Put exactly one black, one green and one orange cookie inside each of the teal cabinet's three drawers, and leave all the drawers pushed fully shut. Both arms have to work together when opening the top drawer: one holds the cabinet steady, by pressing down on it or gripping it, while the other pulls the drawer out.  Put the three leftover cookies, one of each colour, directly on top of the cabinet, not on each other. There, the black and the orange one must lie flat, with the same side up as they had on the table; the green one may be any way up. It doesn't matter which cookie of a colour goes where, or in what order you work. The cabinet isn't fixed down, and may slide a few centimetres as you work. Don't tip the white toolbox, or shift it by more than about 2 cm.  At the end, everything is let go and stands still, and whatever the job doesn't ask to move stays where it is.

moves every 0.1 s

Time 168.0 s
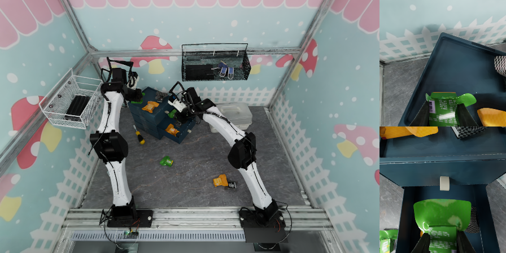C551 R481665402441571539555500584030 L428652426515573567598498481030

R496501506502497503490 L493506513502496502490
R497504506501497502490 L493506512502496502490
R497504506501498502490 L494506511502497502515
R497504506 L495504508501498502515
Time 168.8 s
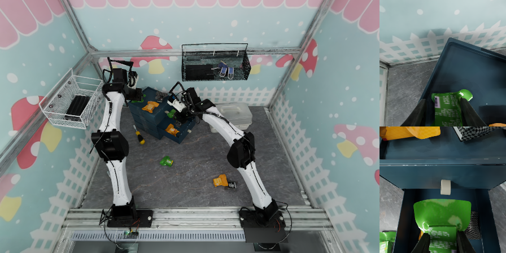C551 R480667403438569537552500585030 L426653430511571569599501484044

R500497500 L500492493
R500497500 L499484490501500499500
R500498499 L499479487
L501480488
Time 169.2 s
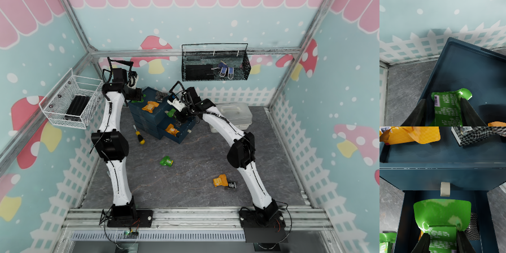C551 R479666403438568538552500585030 L426653430511572569599500484044

L501475487503501499500
R501501499 L501473487503501499500
L501472486503501499500
L501472485503501499500
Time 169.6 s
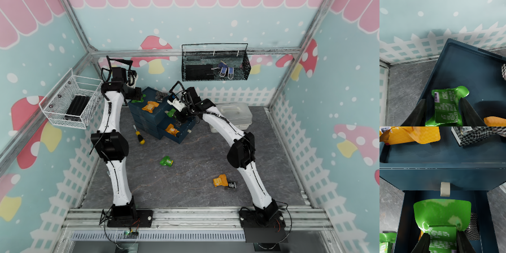C551 R479666403438568538552500585030 L426650429511571569599501484044

L500471485504501499500
L500471485504501499500
L500472485504501499500
L500476486
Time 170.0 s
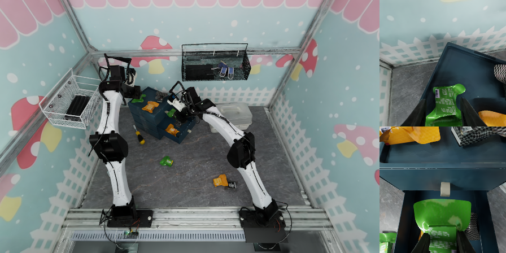C551 R479666403438568538552500585030 L426646428510569571599501484044

L500481487
L500484488
L500485489
L500485489
L500485489
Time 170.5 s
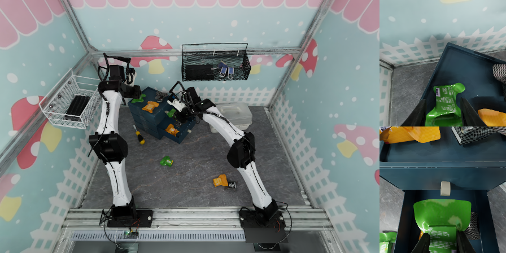C551 R480666403438569538552500585030 L426646427511569571599501484044

L501484489
L501486490
L501491494
L501499497
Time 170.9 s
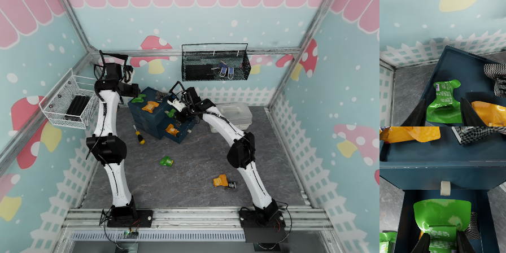C551 R480666403438569538552500585030 L426640424512567573599501484044

L500506500
L500506501
L499505502
L499504502
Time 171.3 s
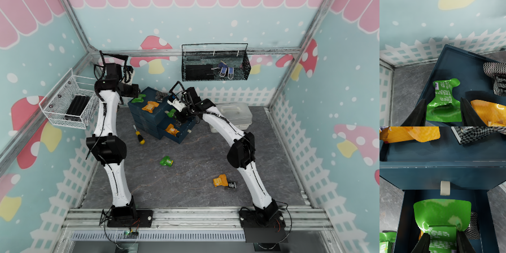C551 R480666403438569538552500585030 L426641424512568572599500484044

L500503502
L500503502
L500503502
L500503502
L500503502
R500511501499500499490 L503503493498496500500
R499522501499500497490 L506504483497493500500
R498530502498500496490 L508502475496490501500
R496530505499500497490 L510488471500488501500
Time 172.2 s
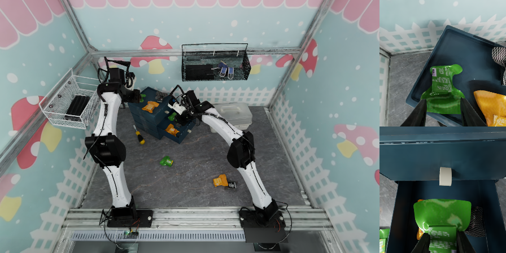C551 R481672403441573536553501585030 L427649419509575566599499488044

R494529507500500497490 L510477472503487502500
R494536507499499497490 L508480471503485501500
R494541505498499496490 L506487471501484501505
R494539503498499496490 L505495471500483501505
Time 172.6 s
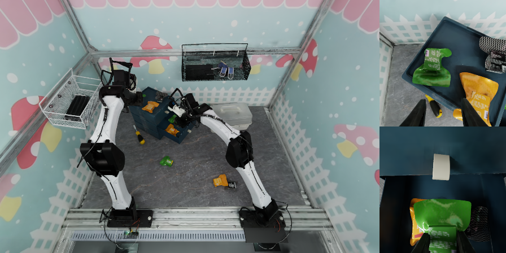C551 R481680404443575535553501585030 L432646409501576565600500498046

R494527503500499497490 L505498471499483501500
R493516503 L504498471499483501500
R493510502 L504497470500483500500
R493509501 L503498468499483500500
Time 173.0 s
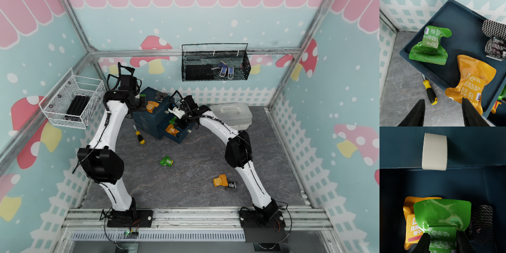C551 R481683404445576535554501584030 L435648401493578562599500510048

R493509501501498500515 L504501467498483500500
R493510500501498500515 L503502467498483500500
R496494499502498502514 L502504469498484500500
R499478497502499504500 L501504470497485500500
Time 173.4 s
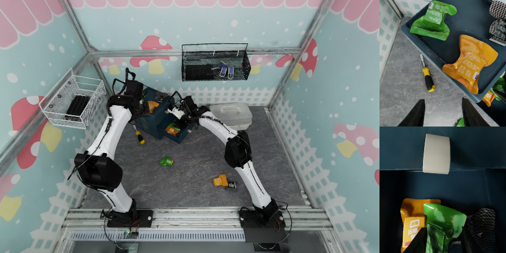C551 R480684405444575535553500585043 L438650392487581558598500522048

R502464496503499505500 L499502474498486501500
R511454491505499509500 L500502474498486501505
R521444485507499512500 L500504472498486501505
R525438484509499515500 L500504473498487501500
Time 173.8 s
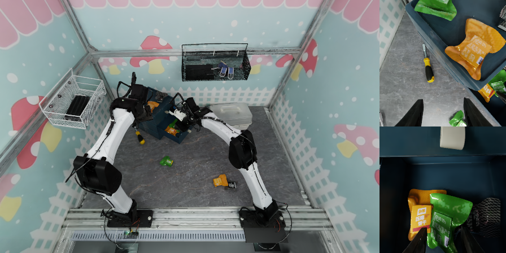C551 R483682399443575533552502585043 L441653386482583553595500531052

R525438490513500517500 L500505470498486500500
R525449493513500518500 L500506468497485500500
R527466489511500516500 L502508465497484500500
R526472488510499515500 L502508464497483500500
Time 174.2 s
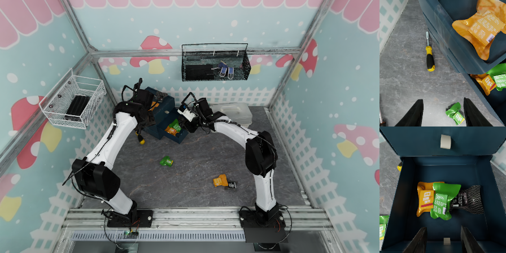C551 R493675394436566539553501585043 L443656378479585548591499541052

R523478490510499515500 L501509463496483500500
R519480492511499515500 L500509463496483501500
R518488492510500514500 L499510463497483501505
R518494492509500513500 L499510462497483501505
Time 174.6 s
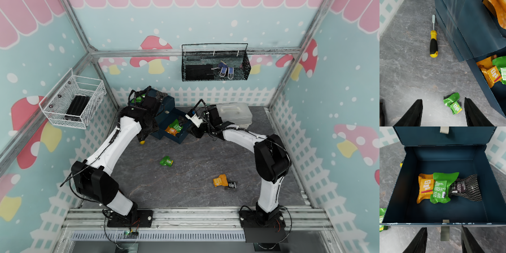C551 R501679390430558542553501585043 L447660369476588541586500552055

R510494496508500512500 L498509465497484501500
R504489501508499511500 L497506469498485501500
R498485505508499510500 L496505473498486502500
R498483505507499508500 L494502479499489503500
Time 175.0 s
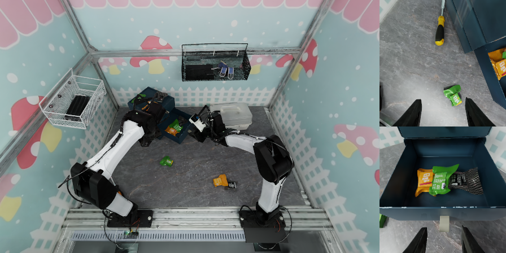C551 R503682389427551545552500585043 L449663362474590536579499561056

R499490502505500506500 L492499485500492503500
R500496501503500505500 L490497489500495504500
R501500501501500504500 L490497491500497504500
R502501502500501504500 L490497491500497505500
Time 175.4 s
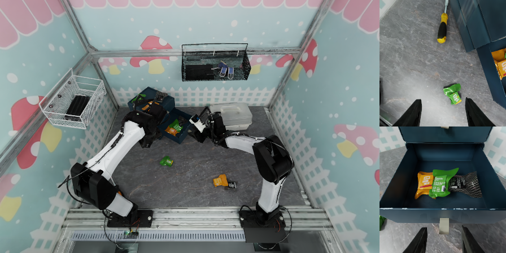C551 R502682389426548547552498585043 L449664361473590535577499564056

R501504502500500503500 L491497492500498505500
R502507501 L492497493500498504500
R502507501 L495498495500499503500
R502503500 L497499497
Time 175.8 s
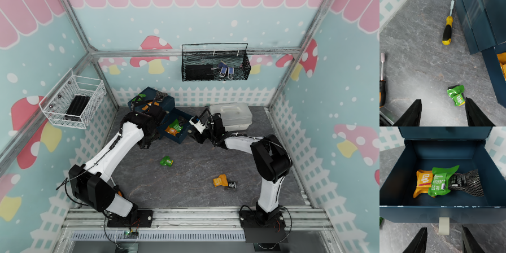C551 R502685390425547547552498585043 L447663359469589535576501565056

hold
R502497500
R502498500
R502498500
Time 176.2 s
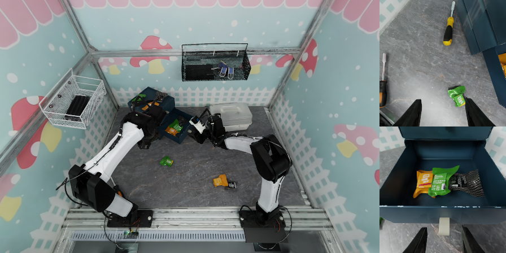C551 R502685389425547547552498585043 L447663359469588535576501565056

R502498500
R502498500
R502498501
R500498500
